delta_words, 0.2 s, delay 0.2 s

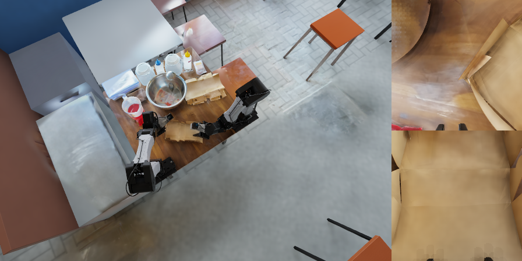R 0 1112 345, -78 63 5, 7 1 100, 41. L -207 1056 382, 15 83 54, 56 38 -74, 13. Camera 1128, 0 95 30, 100 0 0

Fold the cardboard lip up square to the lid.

R right 6 down 7 away 2 tipaway 1 tipright 2 close 1 L right 2 down 6 near 28 tipnear 4 ccw 22 tipright 10 open 10
